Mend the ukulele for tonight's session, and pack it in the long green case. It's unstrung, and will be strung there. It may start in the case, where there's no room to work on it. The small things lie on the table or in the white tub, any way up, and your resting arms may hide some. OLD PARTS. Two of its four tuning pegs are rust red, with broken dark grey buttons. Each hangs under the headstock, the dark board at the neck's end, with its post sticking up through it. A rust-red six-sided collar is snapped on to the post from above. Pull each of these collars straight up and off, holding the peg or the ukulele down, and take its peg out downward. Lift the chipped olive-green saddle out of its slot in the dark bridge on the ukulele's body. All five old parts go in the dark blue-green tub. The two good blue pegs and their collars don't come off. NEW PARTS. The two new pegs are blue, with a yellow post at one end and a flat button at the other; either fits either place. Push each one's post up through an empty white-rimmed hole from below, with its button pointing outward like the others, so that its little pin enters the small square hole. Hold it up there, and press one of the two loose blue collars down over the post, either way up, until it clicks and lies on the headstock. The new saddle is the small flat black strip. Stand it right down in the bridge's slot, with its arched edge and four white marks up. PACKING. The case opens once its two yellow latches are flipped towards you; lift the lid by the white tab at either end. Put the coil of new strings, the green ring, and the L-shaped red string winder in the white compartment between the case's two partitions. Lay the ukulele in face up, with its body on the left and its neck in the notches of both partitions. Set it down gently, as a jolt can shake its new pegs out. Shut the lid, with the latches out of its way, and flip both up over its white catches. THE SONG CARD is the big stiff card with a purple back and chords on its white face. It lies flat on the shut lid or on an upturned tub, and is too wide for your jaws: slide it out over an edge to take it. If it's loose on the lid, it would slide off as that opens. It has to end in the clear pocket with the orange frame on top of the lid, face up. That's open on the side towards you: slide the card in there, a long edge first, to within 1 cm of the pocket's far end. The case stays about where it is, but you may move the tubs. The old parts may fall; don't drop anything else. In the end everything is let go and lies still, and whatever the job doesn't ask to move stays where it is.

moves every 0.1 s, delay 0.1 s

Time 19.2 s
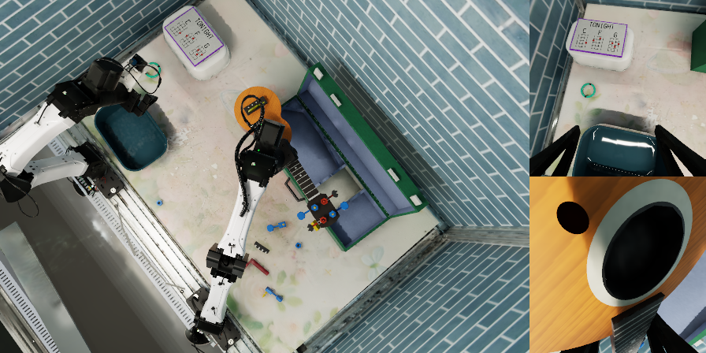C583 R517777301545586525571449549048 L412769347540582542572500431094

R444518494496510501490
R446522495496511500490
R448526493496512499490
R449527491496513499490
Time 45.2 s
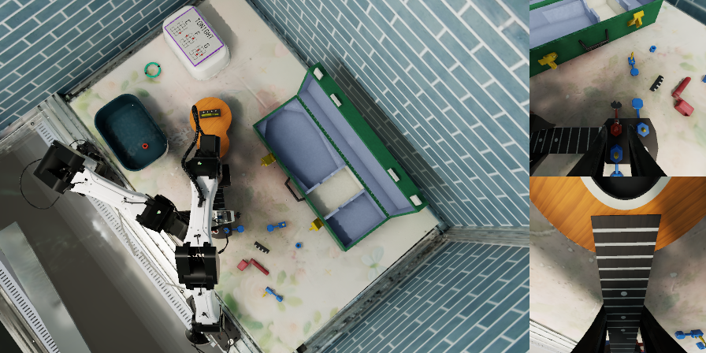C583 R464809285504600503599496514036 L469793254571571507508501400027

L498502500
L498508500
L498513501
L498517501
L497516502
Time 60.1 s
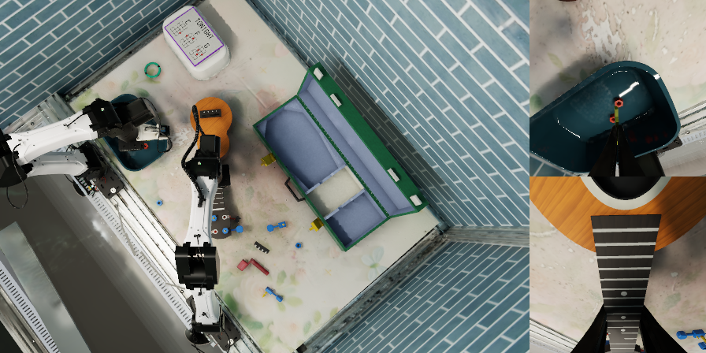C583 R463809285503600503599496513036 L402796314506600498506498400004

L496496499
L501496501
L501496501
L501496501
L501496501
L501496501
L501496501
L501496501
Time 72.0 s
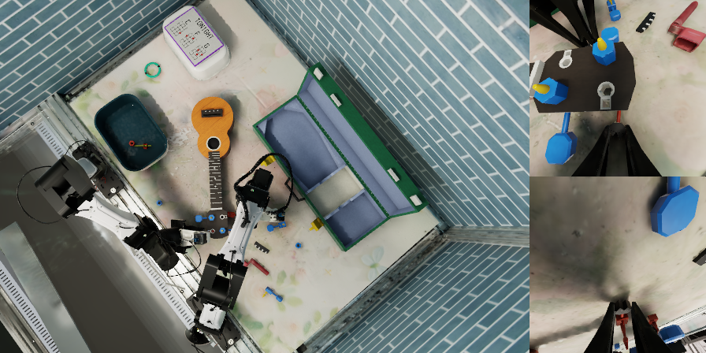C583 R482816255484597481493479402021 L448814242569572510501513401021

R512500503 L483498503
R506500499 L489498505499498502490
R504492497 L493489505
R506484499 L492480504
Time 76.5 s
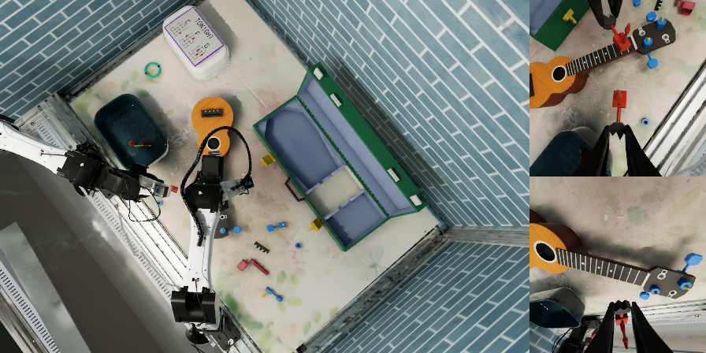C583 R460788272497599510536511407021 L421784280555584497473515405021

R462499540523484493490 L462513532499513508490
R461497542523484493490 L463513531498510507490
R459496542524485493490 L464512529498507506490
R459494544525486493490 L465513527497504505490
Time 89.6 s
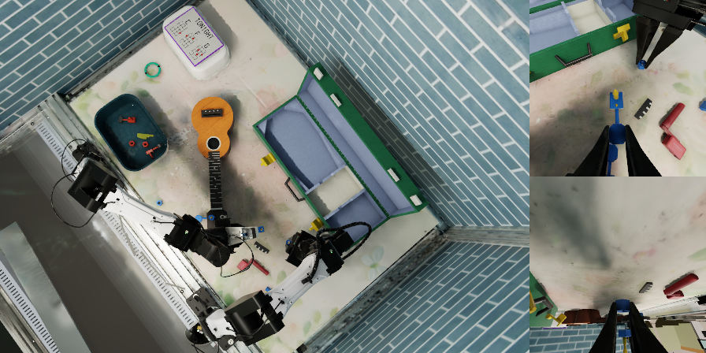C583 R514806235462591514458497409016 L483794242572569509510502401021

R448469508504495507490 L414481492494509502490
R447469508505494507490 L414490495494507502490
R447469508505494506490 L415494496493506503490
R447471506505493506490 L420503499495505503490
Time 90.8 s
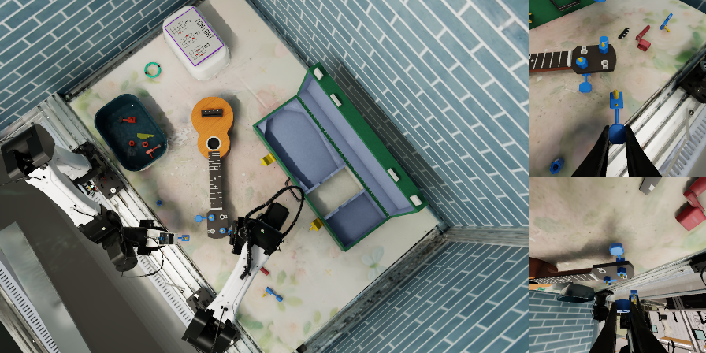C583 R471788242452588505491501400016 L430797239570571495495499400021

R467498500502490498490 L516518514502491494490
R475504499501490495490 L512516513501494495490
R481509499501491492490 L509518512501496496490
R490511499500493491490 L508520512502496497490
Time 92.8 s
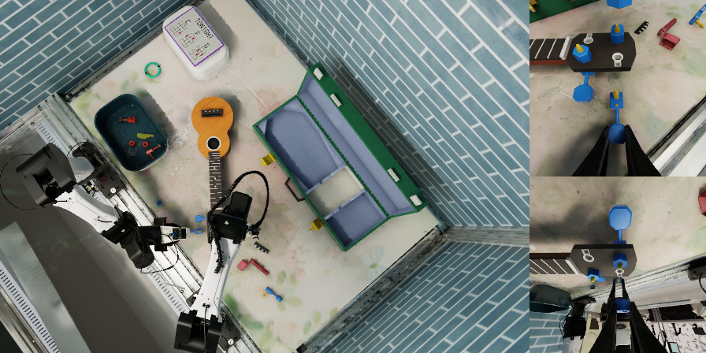C583 R459792242462592494512499401016 L437810243574567504504502400021

hold
hold
hold
hold
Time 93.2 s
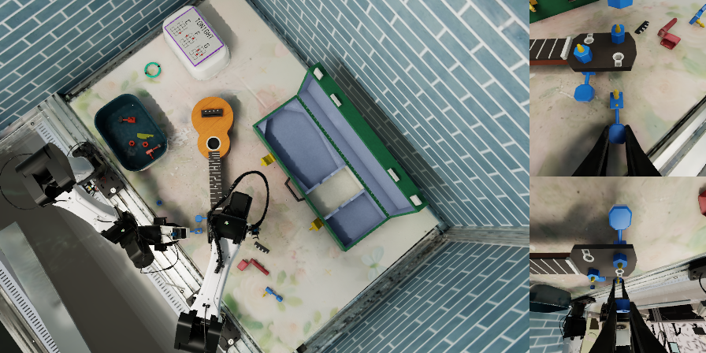C583 R459792242462592494512499401016 L436810243574567504504502400021

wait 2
R501502501 L502504499
R502505502 L504508498499501500490
R504507502501500500490 L506512498499502500490
R505509503 L506516497499503500490
R504508503 L504517497500503501490
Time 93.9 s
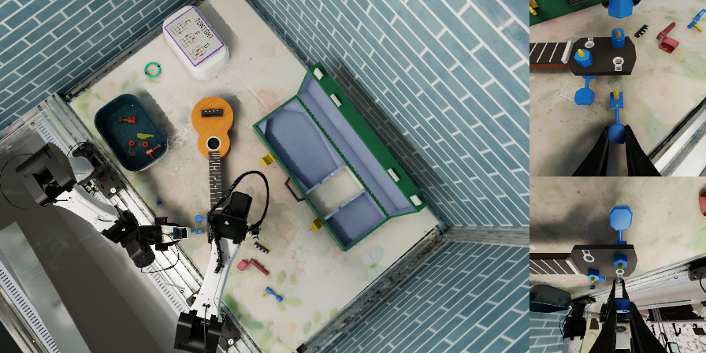C583 R459793242462592494511499401016 L438810243575566503504501400021

R503506503 L501514495500503502490
R502506503 L507509495499503502490
R502505502 L513508496498502502490
R502505501 L512509496498502502490
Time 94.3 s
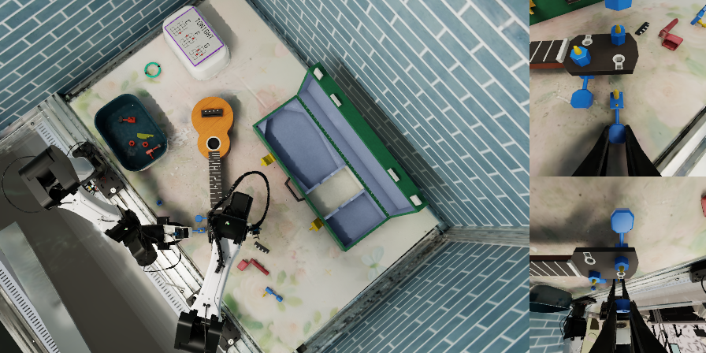C583 R459793242462593495511500401016 L439812244575566504503503400021

R502505501 L513507492498502501490
R502505501 L514504488497503501490
R501504501 L516502488497503500490
R500503500 L514502489497503500490
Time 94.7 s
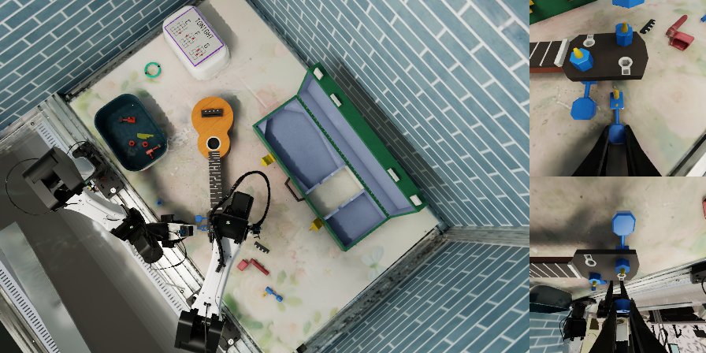C583 R460794243462592495512500401016 L442813245575566505503504400021

L513502489497503501490
L512502489497503501490
L514501489497502501490
L512502490497502501490
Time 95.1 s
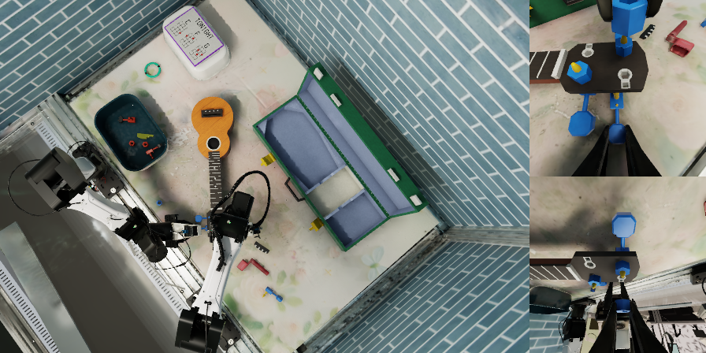C583 R460795243462592495512499401016 L445812245575566504503504400021

L509502490497502501490
L507503490497502501490
L506503490497502500490
L506503490497502500490
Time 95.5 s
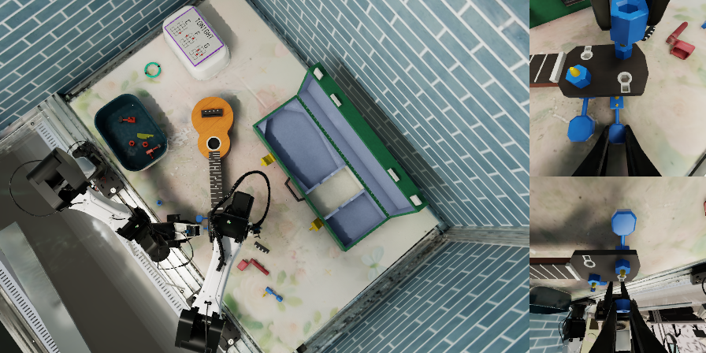C583 R460795243462592495512499401016 L446812245574567504503503400021

L506503490497502500490
L505503490497502500490
L504502491497502500490
L503500494
L502499496
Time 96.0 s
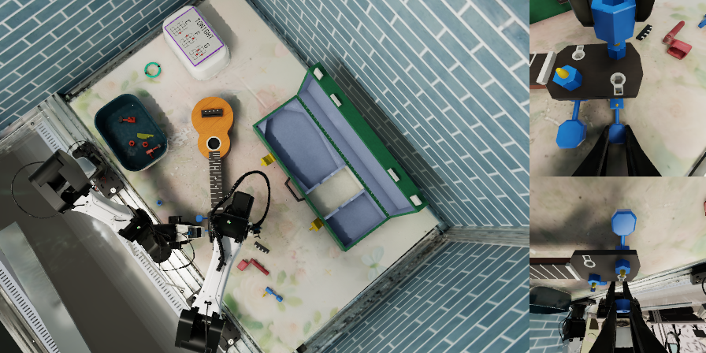C583 R460795243462592495512499401016 L447813244574567502501502400021

L501500498
hold
hold
hold
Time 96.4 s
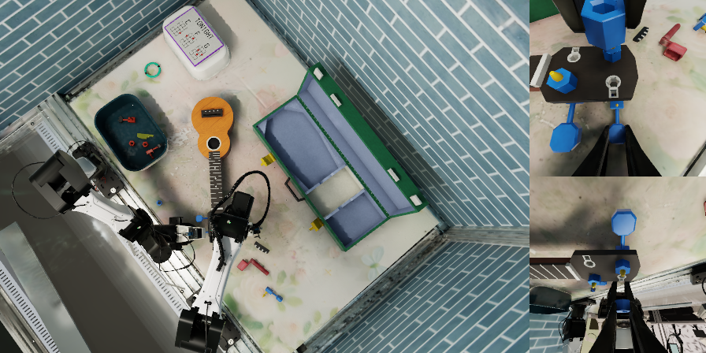C583 R460795243462592495512499401016 L448813243574567501501500400021

hold
R499501500 L501500501
R498503500 L503501501501499500490
R496505500 L503501501
R496506500 L502500501
R495505501 L501496501
R494504502 L500491502
R495503502 L500488502
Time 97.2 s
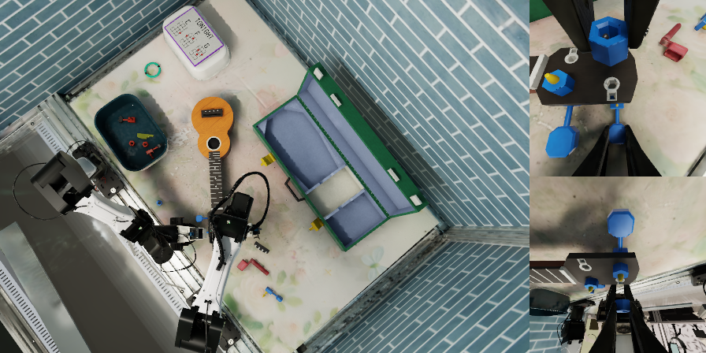C583 R459797242462592494512499401016 L448813242574567501501501400021

R497501502 L499485503
R498500502 L499483503
R498499502 L500480502
R498499502 L500481502
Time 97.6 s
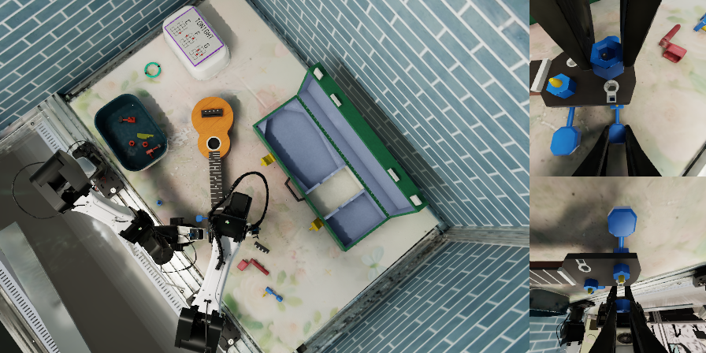C583 R459797242462592494512499401016 L448812242574568502501502400021

R498499501 L501480501
R498499501 L500480501
R498499501 L501480501
L501481500
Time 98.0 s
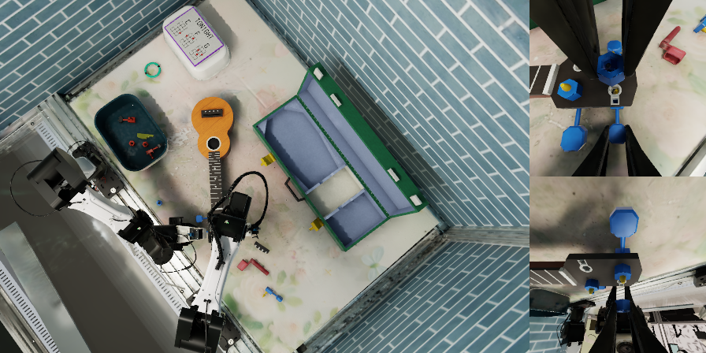C583 R459797242462592495512499401016 L448810243573568502501503400021

L501483499
L501486500
L501487500
L501487500
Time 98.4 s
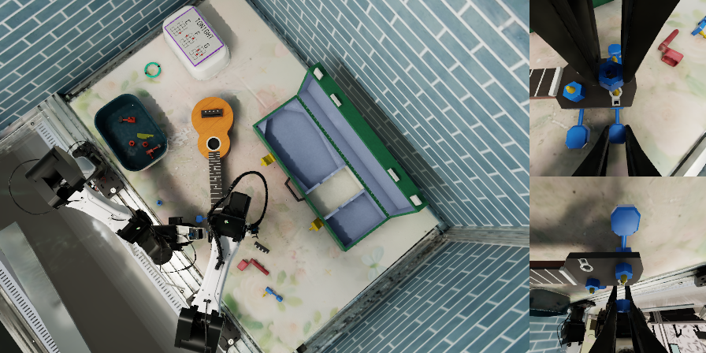C583 R458797242462592495511499401016 L448809243573568502501502400021

L501487500
L501489500
L500494500
hold
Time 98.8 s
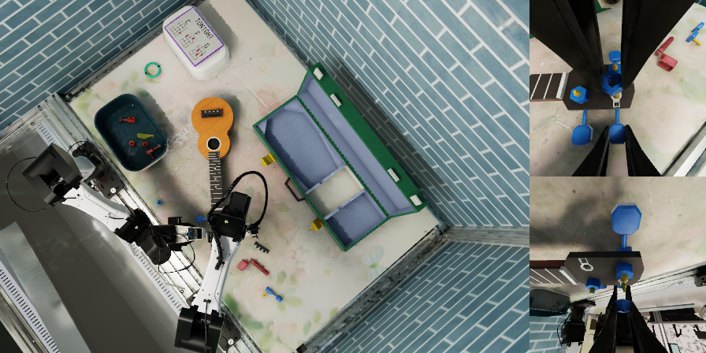C583 R458797243462592495511499401016 L448806243574567501501501400021

hold
hold
R500504499
R500509498
R501508498
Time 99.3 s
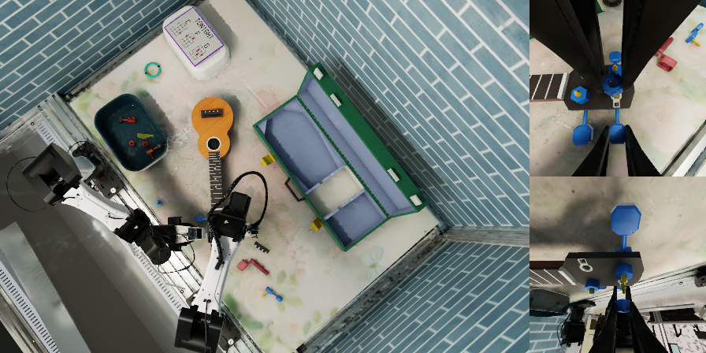C583 R458798242462592494511499401016 L448806243574567501501501400021

R501504500
R502504503
R502507502
R501507501
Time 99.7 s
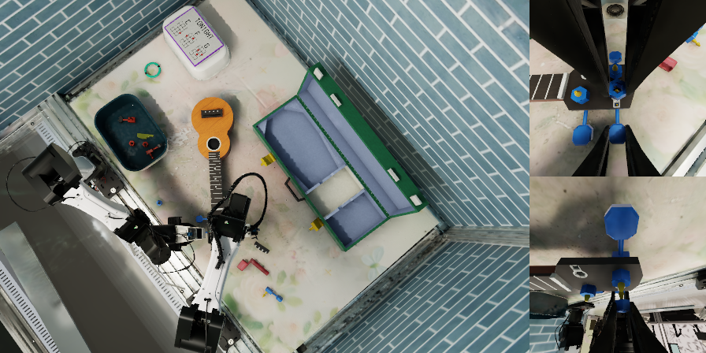C583 R458800242462592494511499401016 L448806243574567502501501400021

R501508501
R501509501 L501498501
R501509500 L501497500
R501510500 L501497500
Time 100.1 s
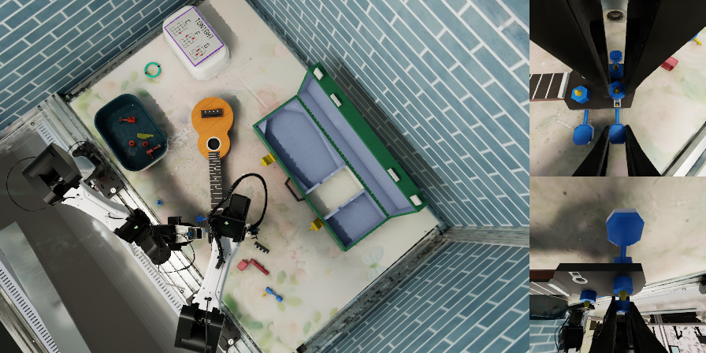C583 R458802242462593496511500401016 L448806243574567502501502400021

R501511499 L501496500
R501512499 L501495500
R501510499 L501495499
R502509498 L502495499
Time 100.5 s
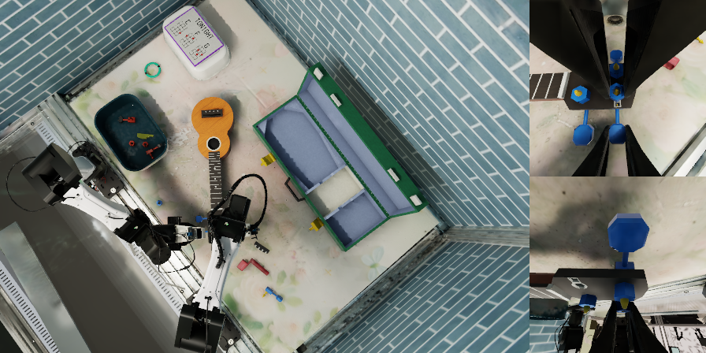C583 R458803242462592497511502401016 L448806243573568502501502400021

R502509498 L502494499
R502508498 L503494499
R503508498 L503494498
R503508497497500500490 L503494498
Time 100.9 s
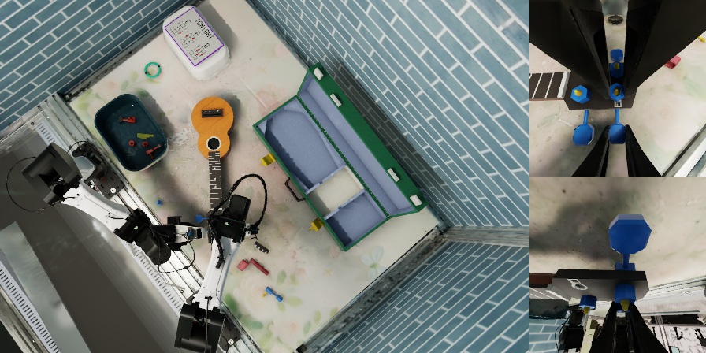C583 R458804242462592498511502401016 L448806243573568503501503400021

R503508498 L503494498
R502506498 L503494498
R502503498 L503495498
R502503498 L503495498
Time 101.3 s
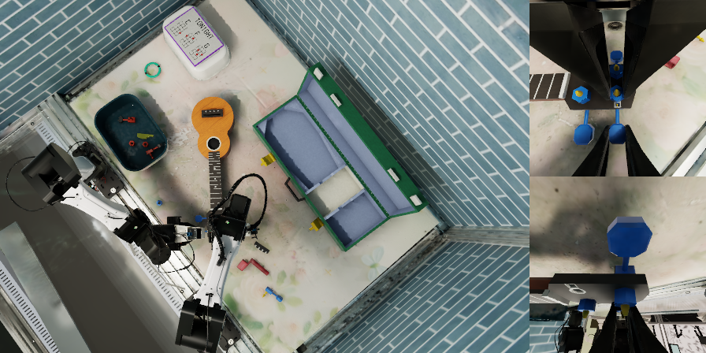C583 R457805242461592496511501401016 L447806243573568502501503400021

R502503498 L503495498
R502502498 L503495498
R501500499499500499514 L502498499498499498514
R500498500499500499511 L500502500498499498511
R500498500499500499509 L500502500498499498509
R500496500 L495511502
R502488501 L485515504503501506500
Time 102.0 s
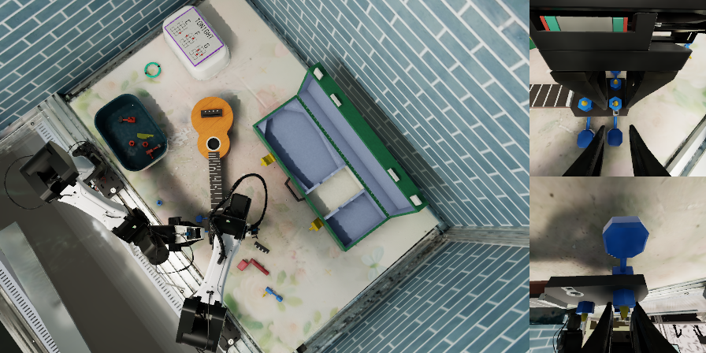C583 R458806242462592495511499401027 L450801242578563501503499400031

R504481501 L477513504503501508500
R506475502 L471510504504502508500
R507470504 L467511505504502509500
R507468503 L466516508506501510500
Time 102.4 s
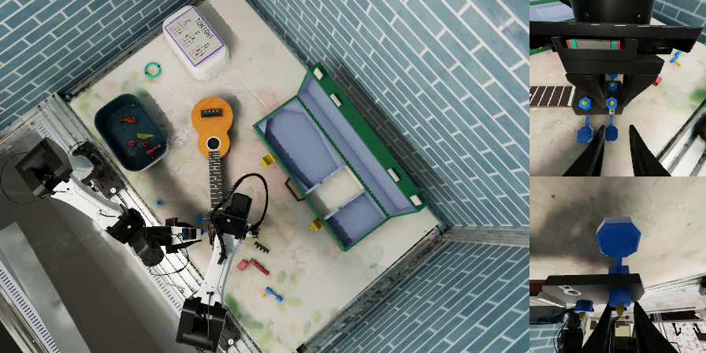C583 R459803242461592493511497401027 L448796241580560499503495400031

R506467502 L465521511507501512500
R513468490506502499500 L461528517507496514500
R520469478511505498500 L458533523506492515500
R532476463513510494500 L455538530506486516500
